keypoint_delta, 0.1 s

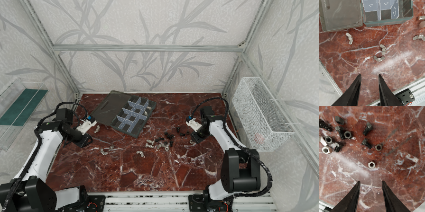R 208 799 426, -14 97 21, 81 0 58, 45. L -370 736 383, 18 93 32, 86 0 -50, 34. Camera 888, 0 77 64, 100 0 0

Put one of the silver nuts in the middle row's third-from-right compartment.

R501508497496498506493497509 L500500500496500502504500498
